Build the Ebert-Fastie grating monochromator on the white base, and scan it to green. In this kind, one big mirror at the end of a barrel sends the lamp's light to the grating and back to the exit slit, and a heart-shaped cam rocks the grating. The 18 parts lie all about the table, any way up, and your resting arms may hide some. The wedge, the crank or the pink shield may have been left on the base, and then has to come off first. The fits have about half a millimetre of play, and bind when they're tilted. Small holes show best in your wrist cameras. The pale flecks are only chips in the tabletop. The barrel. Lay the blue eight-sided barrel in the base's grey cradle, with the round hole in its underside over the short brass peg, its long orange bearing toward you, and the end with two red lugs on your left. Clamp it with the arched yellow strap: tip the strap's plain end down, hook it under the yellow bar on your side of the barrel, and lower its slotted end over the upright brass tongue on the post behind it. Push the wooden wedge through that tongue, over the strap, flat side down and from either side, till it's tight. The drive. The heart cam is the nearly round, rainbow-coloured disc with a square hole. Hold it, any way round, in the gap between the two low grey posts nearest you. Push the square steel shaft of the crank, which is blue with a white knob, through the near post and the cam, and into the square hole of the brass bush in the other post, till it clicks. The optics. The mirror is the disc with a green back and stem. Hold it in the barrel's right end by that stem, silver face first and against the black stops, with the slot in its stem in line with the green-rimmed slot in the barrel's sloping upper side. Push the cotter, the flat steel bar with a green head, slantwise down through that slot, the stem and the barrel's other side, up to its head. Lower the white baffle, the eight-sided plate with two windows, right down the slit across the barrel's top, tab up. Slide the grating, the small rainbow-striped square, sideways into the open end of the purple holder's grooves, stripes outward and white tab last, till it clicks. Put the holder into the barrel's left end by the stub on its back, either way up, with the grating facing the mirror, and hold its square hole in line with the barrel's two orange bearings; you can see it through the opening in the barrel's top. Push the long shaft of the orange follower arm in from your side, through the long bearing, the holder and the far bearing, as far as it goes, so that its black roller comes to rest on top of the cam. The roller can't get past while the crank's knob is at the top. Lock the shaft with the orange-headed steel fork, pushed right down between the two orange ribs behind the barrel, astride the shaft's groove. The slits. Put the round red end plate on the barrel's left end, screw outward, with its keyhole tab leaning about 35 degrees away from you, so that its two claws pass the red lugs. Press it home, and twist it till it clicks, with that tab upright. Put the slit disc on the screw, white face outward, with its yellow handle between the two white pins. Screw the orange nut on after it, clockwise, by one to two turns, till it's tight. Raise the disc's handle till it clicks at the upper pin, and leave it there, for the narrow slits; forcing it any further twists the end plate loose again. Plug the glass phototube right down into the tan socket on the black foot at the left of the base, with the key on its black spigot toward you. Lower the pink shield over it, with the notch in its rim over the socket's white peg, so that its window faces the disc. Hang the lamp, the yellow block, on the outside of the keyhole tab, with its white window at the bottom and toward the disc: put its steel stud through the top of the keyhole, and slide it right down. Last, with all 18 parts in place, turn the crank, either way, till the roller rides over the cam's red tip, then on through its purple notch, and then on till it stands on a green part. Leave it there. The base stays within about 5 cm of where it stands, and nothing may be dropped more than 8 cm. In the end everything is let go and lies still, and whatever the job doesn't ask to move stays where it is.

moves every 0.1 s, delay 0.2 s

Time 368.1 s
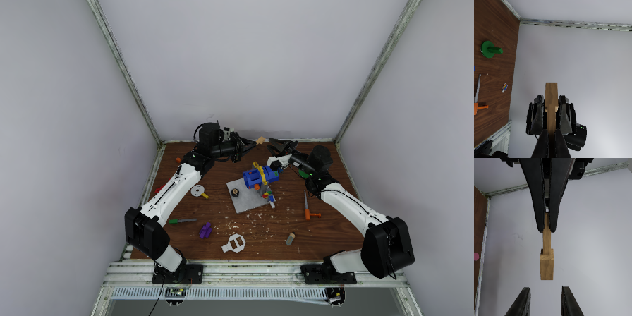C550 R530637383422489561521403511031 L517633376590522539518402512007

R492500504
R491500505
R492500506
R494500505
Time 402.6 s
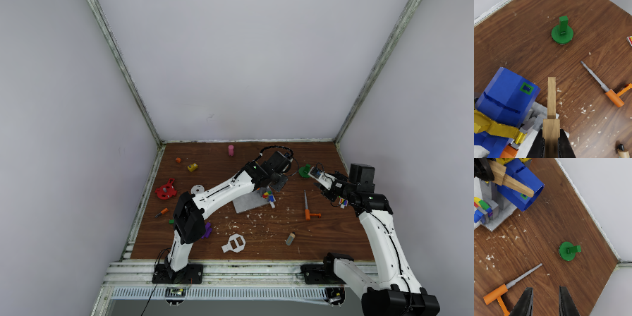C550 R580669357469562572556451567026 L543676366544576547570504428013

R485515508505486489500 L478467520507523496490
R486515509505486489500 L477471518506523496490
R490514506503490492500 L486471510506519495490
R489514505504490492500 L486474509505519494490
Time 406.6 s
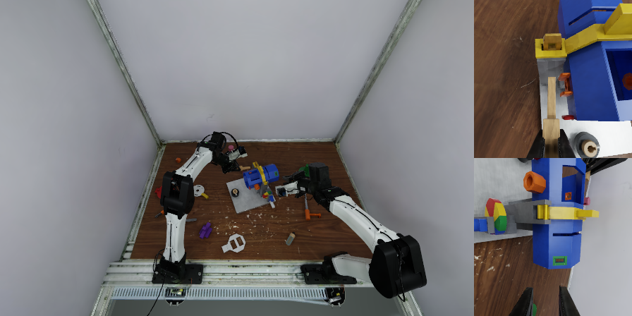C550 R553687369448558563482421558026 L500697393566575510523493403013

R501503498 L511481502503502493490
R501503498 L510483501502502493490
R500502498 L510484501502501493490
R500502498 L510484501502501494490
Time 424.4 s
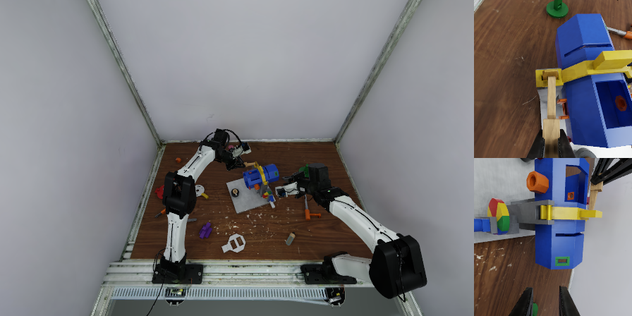C550 R553687369449559562481421559026 L506691395571570512521495402013

L506513505
L506513505
L506512505
L506512506
L506512506
L506512506
L506512506
L506512506
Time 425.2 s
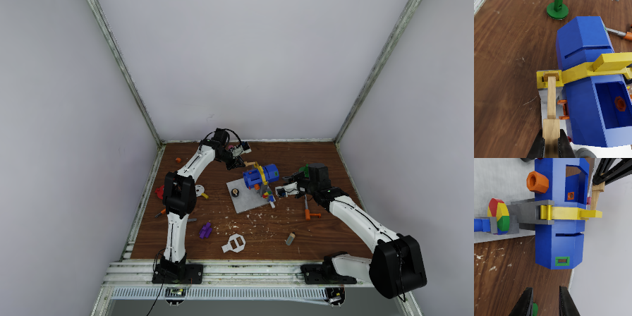C550 R553687369449559562481421559026 L506691395571570511521494402013

L506512506
L506512505
L501512502
L495510499499500501490
L495507498
L496506499
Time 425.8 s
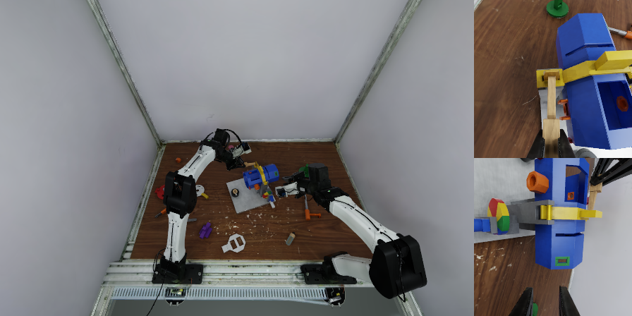C550 R553687369449559562481421559026 L506692395571570511521493402013

L497505499
L497505500
L497505500
L496506500
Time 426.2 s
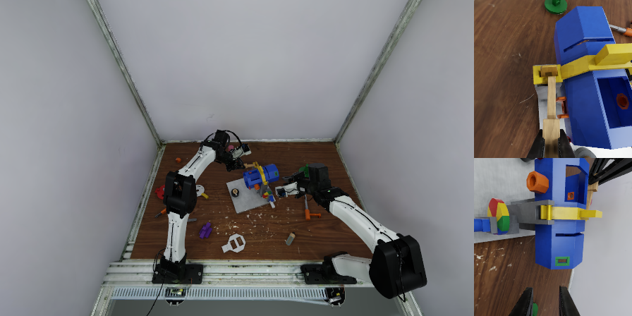C550 R553687369449559562481421559026 L506694395570571510521493402013

L496507499
L496506499
L496506499
L499506500
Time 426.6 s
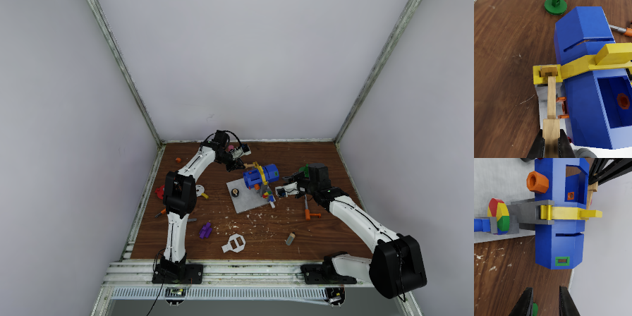C550 R553687369449559562481421559026 L506694395571570510520493402013

L502506501
L505507502
L504506503
L505504504
L507501505
L507501505
L505504504
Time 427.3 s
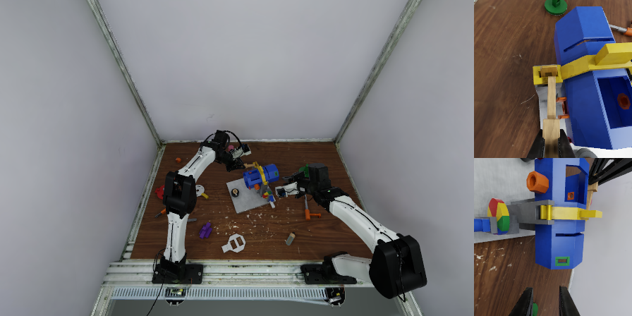C550 R553687369449559562481421559026 L506693395570570510520494402013

L504506504
L504506504
L504506504
L504506504
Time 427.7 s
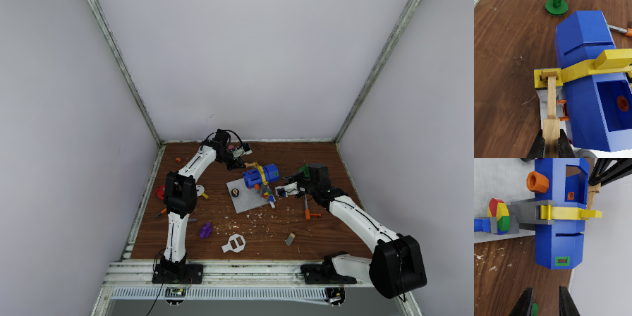C550 R553687369449559562481421559026 L507692395570571511521495402013

L504506504
L504506504
L504506503
L504504503
L504503503
L504503503
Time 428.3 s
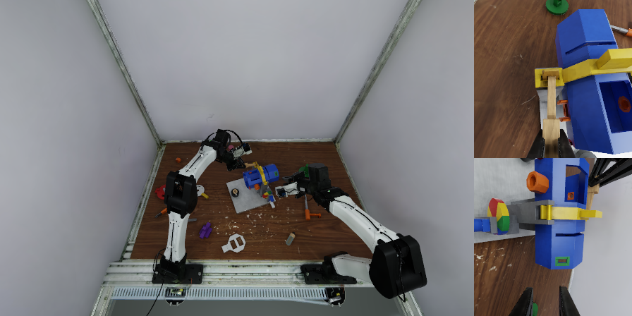C550 R553687369449559562481421559026 L507693395570571510521493402013

L504503503
L504503503
L504503503
L503503503
L504503503
L503503503
L504502502
L503502502
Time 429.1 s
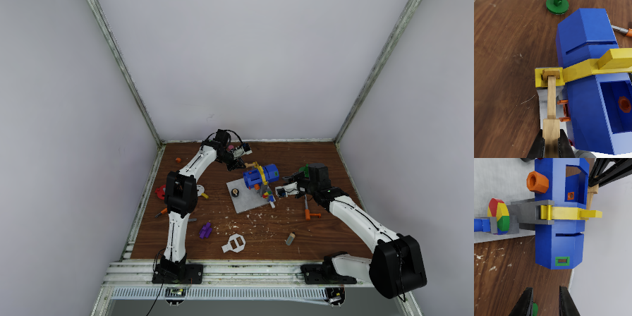C550 R553687369449559562481421559026 L507693395570571510521493403013

L504502502
L502501501
L500501500500500500490
L497500498499499500490
L495500496498499501490
L492500495498498501490
L494500496
L495500496498499501490
L496500497499499501490
L497501498500500500490
L498501499
L499501499
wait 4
L497499498
L494498498501501500490
L492496497
L490495496502501499490
L492495495
L494496495
L497497496
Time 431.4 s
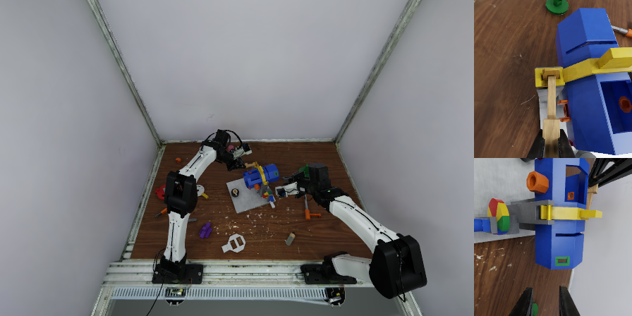C550 R553687369449559562481421559026 L507694395570570510521493403013

L499498497
L499498497
L497498498
L497498498
L497498498
L497498498
L497498498
L497498498
L497498498
L497498498
L497498498
L498498498
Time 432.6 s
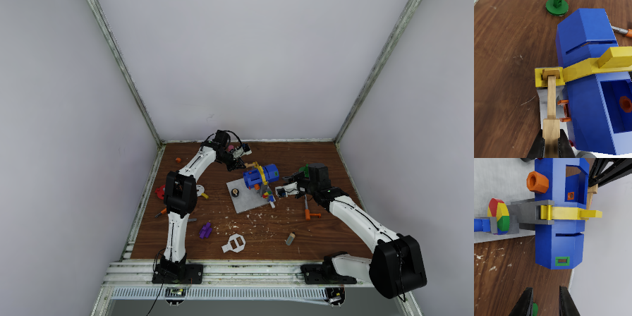C550 R553687369449559562481421559026 L507694395571570510521493402013

L498498498
L499498498
L499498498
L499498499
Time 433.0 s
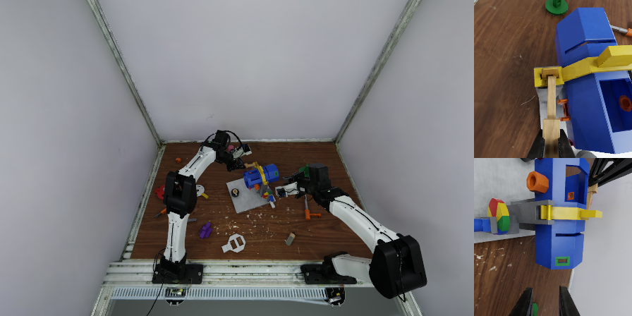C550 R553687369449559562481421559026 L507694395571570510521494402013

L499498499
L499498499
L499498499
L499498499
L500498499
hold
L501499500
L502499501
L504500502
L504500503
L505500504
L505500505
L506500507
L506500508
L506501508
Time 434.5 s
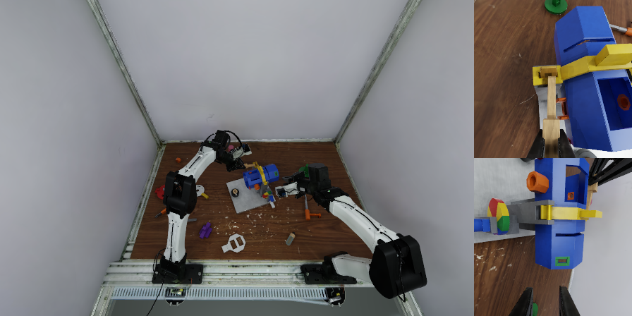C550 R553687369449559562481421559026 L506694395570571510521494402013

L507504507
L506506506
L507506506
L507506507
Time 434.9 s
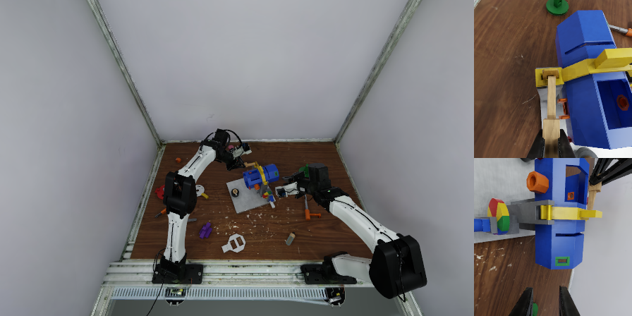C550 R553687369449559562481421559026 L506692395570571511521495402013

L507506507
L507506507
L507507507
L507507507
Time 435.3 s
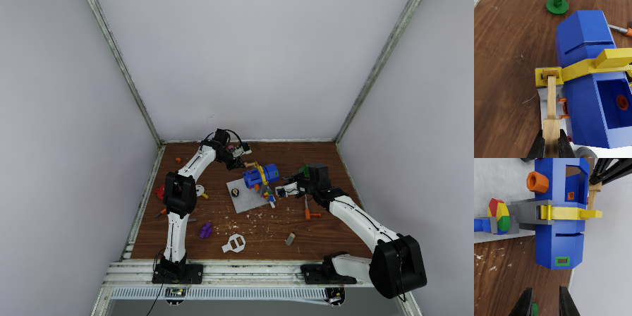C550 R553687369449559562481421559026 L506692395570571511521494402013

L507507507
L507507507
L507507507
L506506505
L505503504
L505502504
L505502504
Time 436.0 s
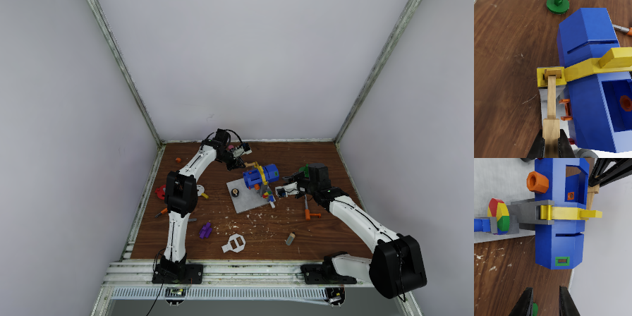C550 R553687369449559562481421559026 L507693396569571510521494402013

L505502504
L505502503
L505502504
L505502503
L505501503
L505500503
L505500503
L505500503
L507500494505487501490
L508500485509474503490
L508499486510476503490
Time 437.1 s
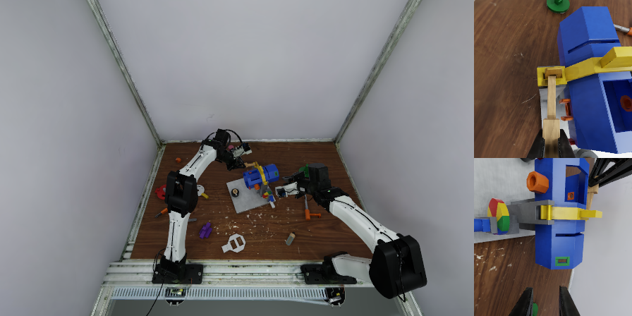C550 R553687369449559562481421559026 L507694396569571510522493403013

L508498491506484503490
L504498500503491501490
L504499500502495500490
L505499499502497500490
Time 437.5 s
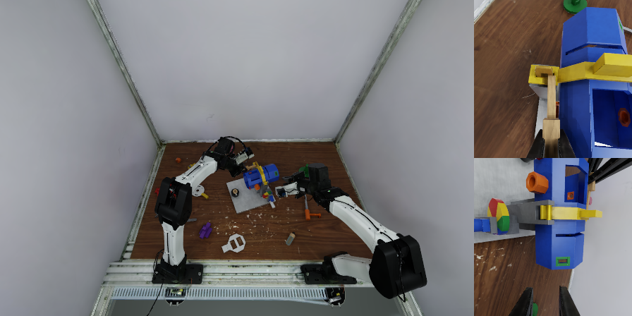C550 R553687369449559562481421559026 L508694391564572527539500408013

L506499498502498500490
L506499498503498500490
L506499498503498500490
L506499500503498500490
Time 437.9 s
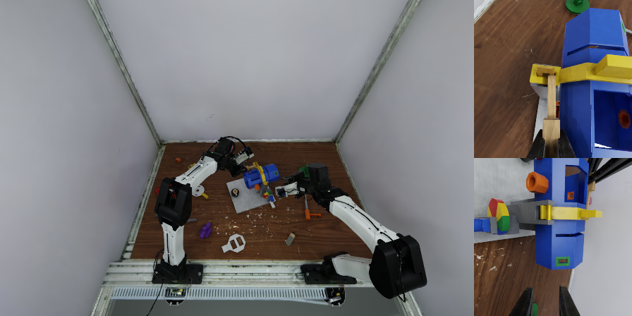C550 R553687369449559562481421559026 L508694391563572528541500409013

L507499501
L505499504
L503499508
L504499507
L504499507
L504499507
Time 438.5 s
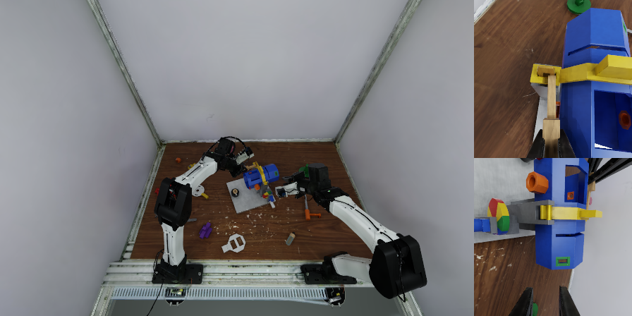C550 R553687369449559562481421559026 L508694391563573529542500409013

L504499507
L504499507
L504499507
L504499507
L504499507
L504499507503499500490
L504499507503499500490
L504499507503499500490
L504499507503499500490
L504499507503500500490
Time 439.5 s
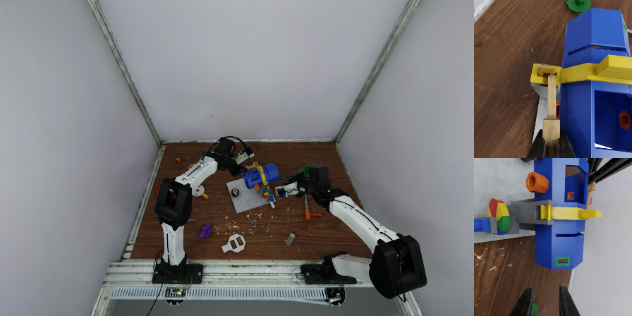C550 R553687369449559562481421559026 L508694391562573528542499409013

L504499507503499500490
L504499507504500500490
L504499507504500500490
L504499507504500500490
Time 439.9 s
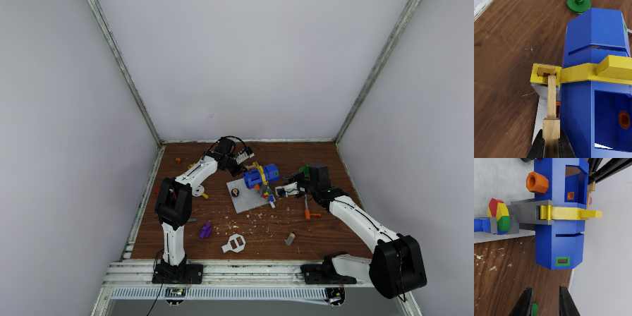C550 R553687369449559562481421559026 L508694391562573528542499409013

L502500503502500500490
L500501500500500500490
L497502495498500500490
L495503491496501500490
L493504488494501500490
L493504487494501501490
L494504489495501500490
L495503491496501500490
L496503493497500500490
L497502495498500500490
L498502497499500500490
L499501499
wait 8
L497499499501500500490
L494497499502500500490
L492495500503500500490
L489494500504500500490
L491494500504500500490
L493494500505500501490
L495495500504499502490
L498497501504499502490
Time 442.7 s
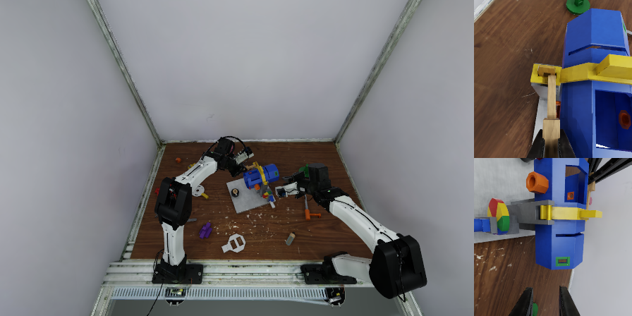C550 R553687369449559562481421559026 L508694391563572528542499409013

L497497502504499502490
L496497502504499502490
L496497502504499502490
L496496502504499502490
L496497502504498502490
L496497502504498502490
L496497502504499502490
L496496502504499502490
L496497502504499502490
L496497502504499502490
L496497502504499502490
L496496502504498502490
L496496502504498502490
L496497502504499502490
L496497503504499502490
L497497503504499502490
L497497503504498502490
L497497503504498502490
L496497503504498502490
L497497503504499502490
L497497503504499502490
L497497503504499502490
L497497503504498502490
L497497503504498502490
L497497502504499501490
L497497502503499501490
L497497502503499501490
L497497502503499501490
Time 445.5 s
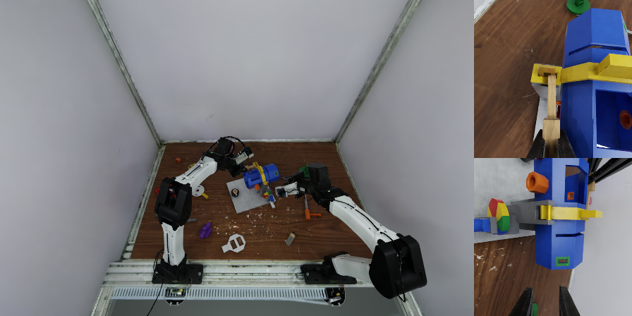C550 R553687369449559562481421559026 L508694391563572528541499409013

L497497502503499502490
L497497502503498502490
L497497502503498502490
L497497502503499501490
L497496502503499501490
L498496502503499501490
L498497502503499501490
L498497503503498501490
L498497503503498501490
L498497503503498502490
L498497502503499501490
L498497502503499501490
L498497502503499501490
L498497502503499501490
L498497502503499501490
L498497503503498501490
L498497502503498501490
L498497502503499501490
L498497502503499501490
L498497502503499501490
L498497502503499502490
L498497502503499501490
L498497502503498501490
L498497502502498501490
L498497503503499501490
L499497503503499501490
L498497503503499501490
L499497503503499501490
L498497503502499501490
L498497503502498501490
L499497503502498501490
L499497503503499501490
L499497503503499501490
L498497503503499501490
L498497503502499501490
L499497503502499501490
L499497503502499501490
L498497503502499501490
L499497502503499501490
L499497503503499501490
L499497503502499501490
L499497502502499501490
L498497503503499501490
L500497503502499501490
L502498504502499501490
L504498504502499501490
L506498505502499501490
L506498505503499501490
L505498505
L505498505
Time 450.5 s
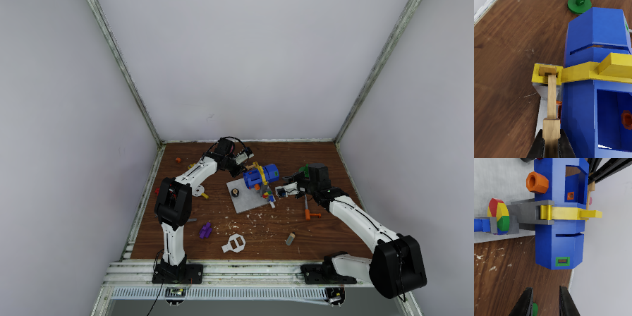C550 R553687369449559562481421559026 L508694391563572529542500409013

L505498505
L505498505
L505498505
L506498504
L506497504
L506497504
L506497504
L506497504
L506497504
L506497504
L501496512497512501490
L496496520493525503490
L496497520494523502490
L499498510498516499490
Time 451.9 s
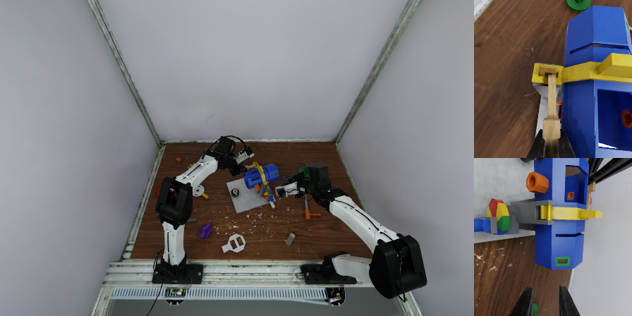C550 R553687369449559562481421559026 L508694393562575524538499407013

L499498495499509499490
L499497488496506500490
L499497492496504499490
L499497494496503499490
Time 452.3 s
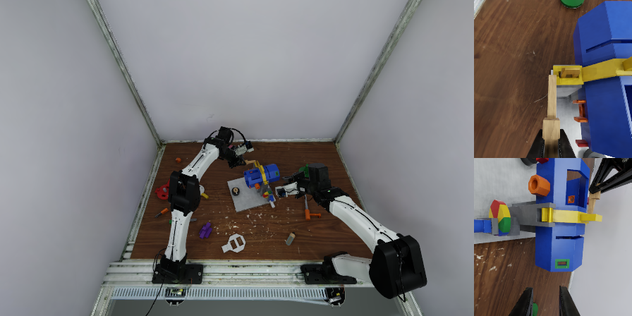C550 R553687369449559562481421559026 L507693400563576516525499403013

L499498493496503498490
L498498493496503498490
L500498491496503498490
L501498491496502498490
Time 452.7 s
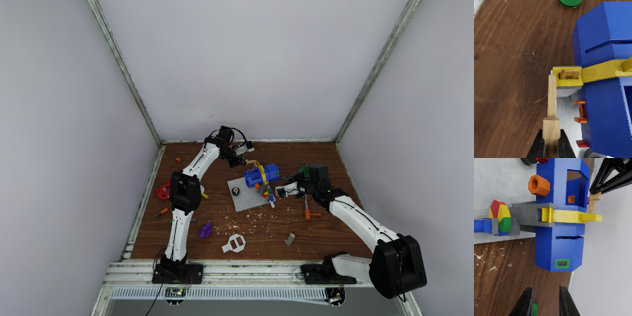C550 R553687369449559562481421559026 L508693401563576515524499403013

L501499487496502498490
L502500483496502498490
L501500484496502498490
L499499484496501500490
L499499484495502500490
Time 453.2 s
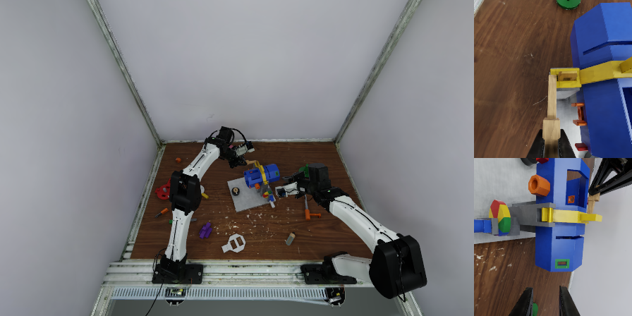C550 R553687369449559562481421559026 L508694400565575515523499403013

L499499484495501500490
L499499484494501501490
L498499484494501501490
L498499484494501501490
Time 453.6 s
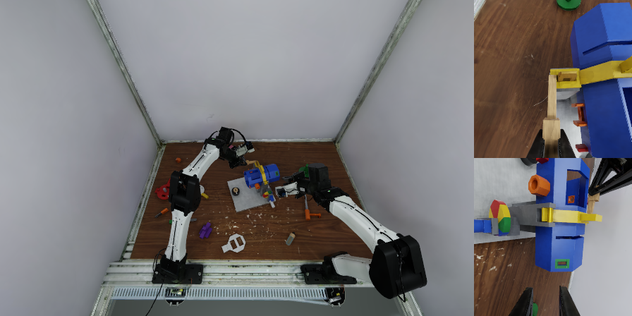C550 R553687369449559562481421559026 L508694400565574516523500403013

L498498484494501501490
L498499485494501501490
L497498485494501501490
L497498485494501501490
L497498485494501501490
L497499485494501501490
L497498485494501501490
L497498486495501501490
L497498486495501501490
L497498486495501501490
L497498486494501501490
L498500493497500500490
L500500500501500500490
hold
L501501505502500500490
L501502509504499499490
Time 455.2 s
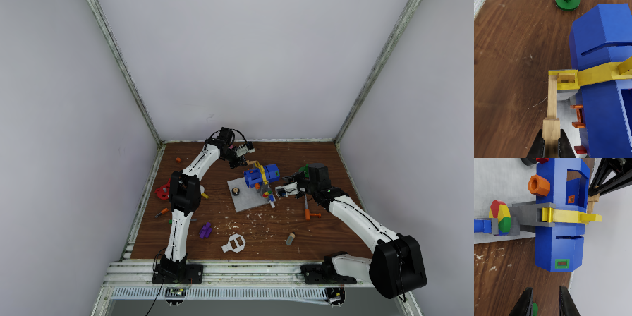C550 R553687369449559562481421559026 L509694400565574515523501403013

L501502512505499499490
L500503512504499499490
L498504506
L497505500498499500490
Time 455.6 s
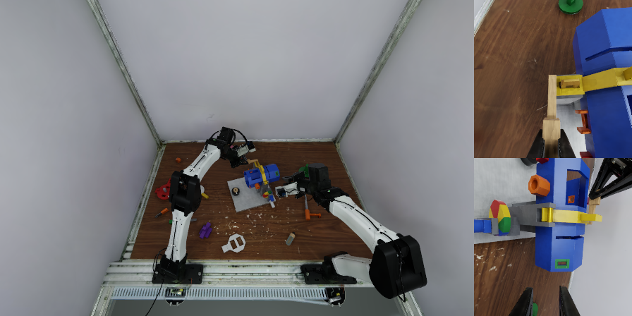C550 R553687369449559562481421559026 L510693402566573519523504403013

L496504497497500500490
L496504494496500501490
L495503492495500501490
L495503490494500501490
L495502492495500500490
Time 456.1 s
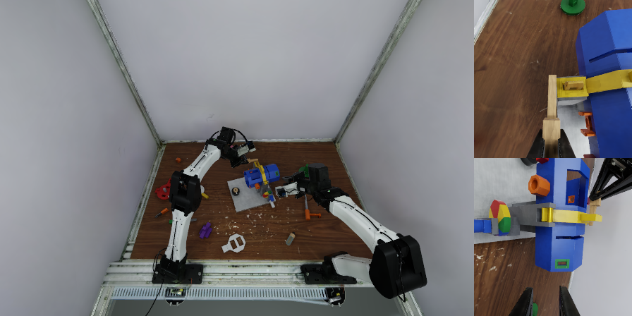C550 R553687369449559562481421559026 L510694402566573519523505403013

L496501493496500500490
L497501494497500500490
L496501494497500500490
L496501494497500500490
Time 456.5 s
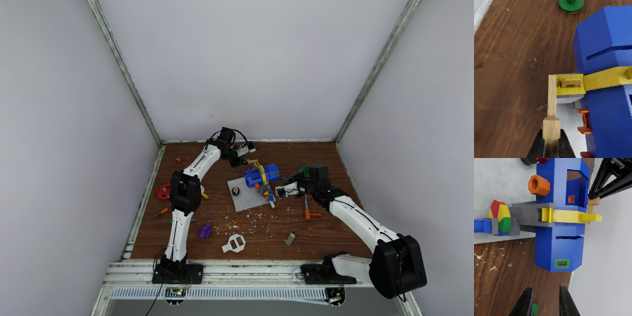C550 R553687369449559562481421559026 L510694402565574518523504403013

L497501494497500500490
L497501494497500500490
L496501494497500500490
L496501494497500500490
L496501494497500500490
L496501494497500500490
L496501494497500500490
L496501494497500500490
L496500492496497500490
L495500491496494499490
L495500491497492499490
L495499493498490499490
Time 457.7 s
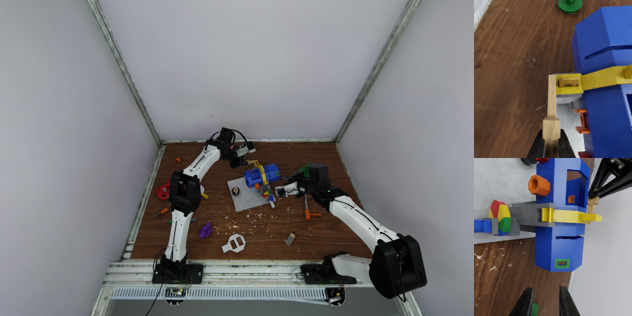C550 R553687369449559562481421559026 L510694401566573518523502403013

L496497494499490499490
L496497494499490500490
L497496495499492500490
L496496496500495500490
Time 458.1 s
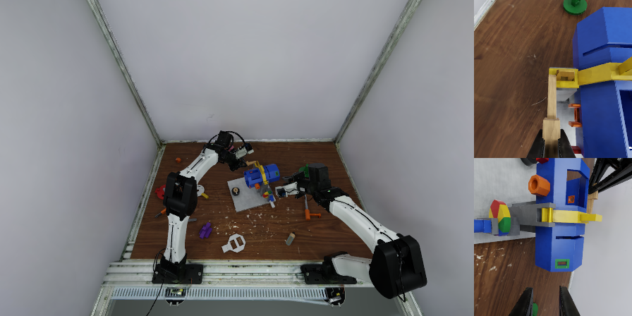C550 R553687369449559562481421559026 L508694398566572522532500405013

L495496499501497501490
L494496500502498501490
L494496500
L494495499
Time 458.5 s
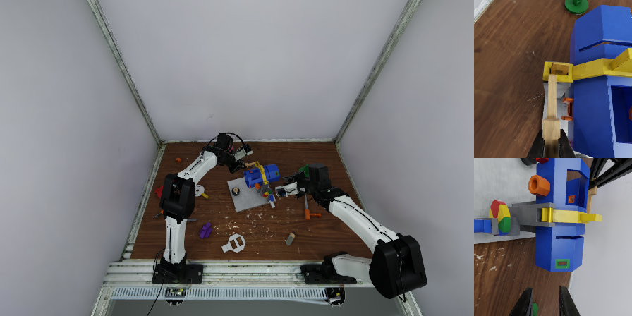C550 R553687369449559562481421559026 L507694396565572523535498407013

L496495498
L498494499502498501490
L501493501503498500490
L504490503504498500490
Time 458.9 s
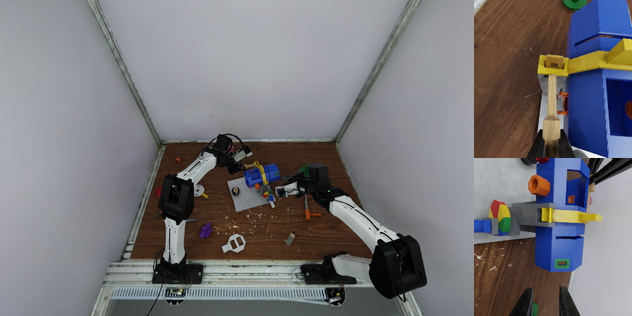C550 R553687369449559562481421559026 L506696394565573522536497407013

L504489504504499500490
L504486505505499499490
L504486506505499499490
L504486505505499499490
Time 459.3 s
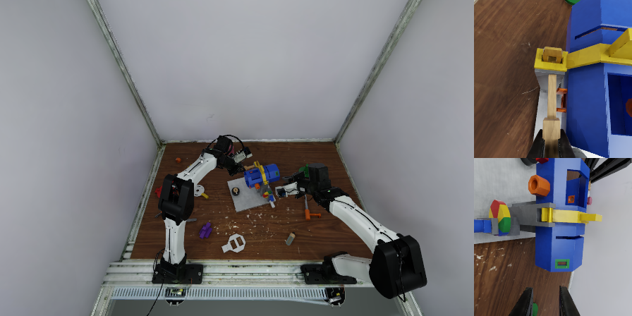C550 R553687369449559562481421559026 L506697393563574522537496407013

L504486505505500499490
L504486506505500498490
L504485506505500498490
L504485506505500498490
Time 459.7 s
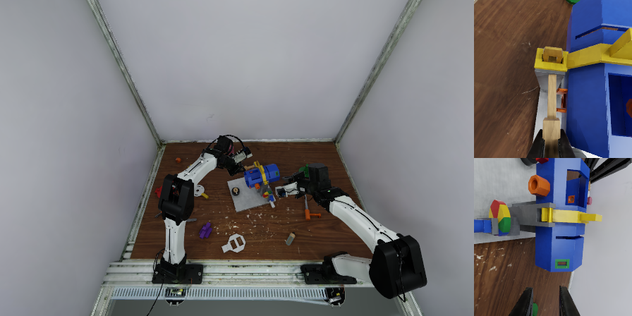C550 R553687369449559562481421559026 L506697393563574522537496407013

L504485505505500498490
L504485505505500498490
L504485505505500498490
L504485505505500498490
L504485505505500498490
L501486505505500498490
L498487504505500499490
L496490503505500499490
L493494502504500499490
L494496502
L495494504
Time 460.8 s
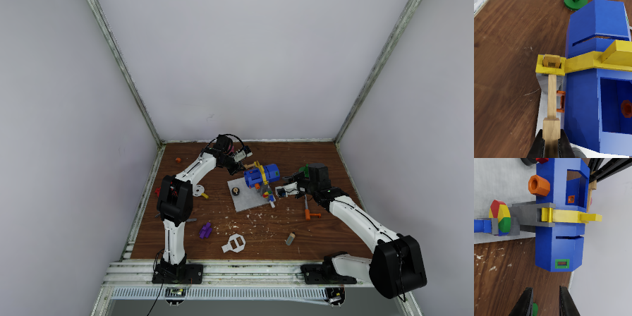C550 R553687369449559562481421559026 L506694392564573524537498407013

L498492505
L498490505
L500490505
L503491506
L502492506
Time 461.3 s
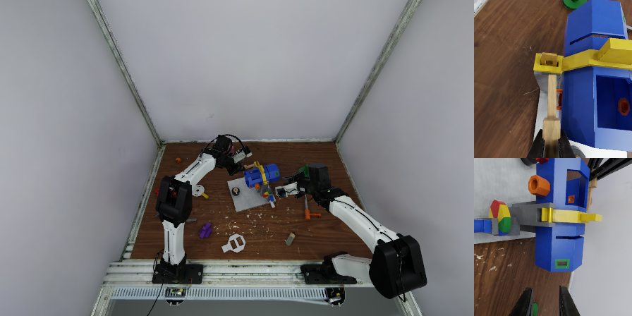C550 R553687369449559562481421559026 L506694392564573524537498407013

L500494506
L500496505
L500497505
L499497505
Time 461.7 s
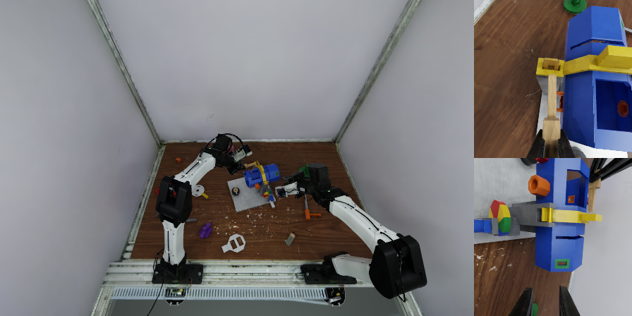C550 R553687369449559562481421559026 L506692392564573525537499407013

L499498505
L499500504
L499500504
L499501503
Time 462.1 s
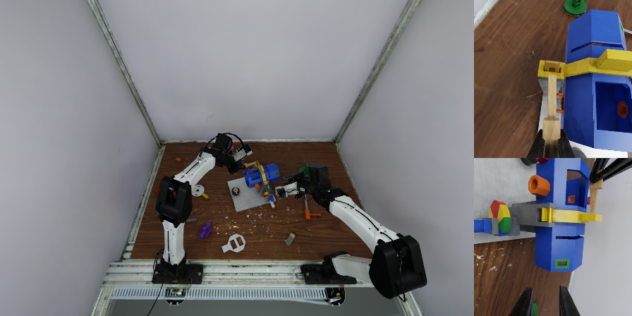C550 R553687369449559562481421559026 L506691393564572525537499407013

L499501503
L499502503
L499502503
L499502503
L499502503
L499503503
L499503502
L498504502
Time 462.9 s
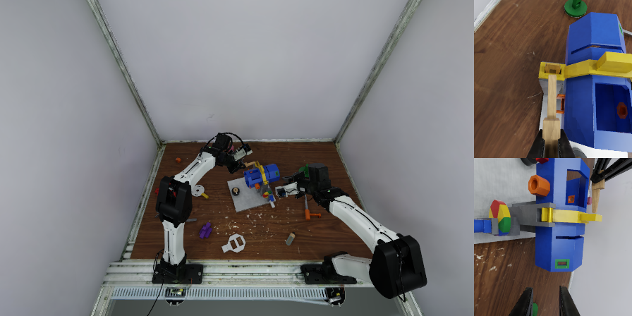C550 R553687369449559562481421559026 L507690393565572526537500407013

L498505502
L498505502
L500506502
L501506502
L501507502
L502508503
L503509503
L503510503
L504510503
L505511504
L505512504
L505512505
L504511505
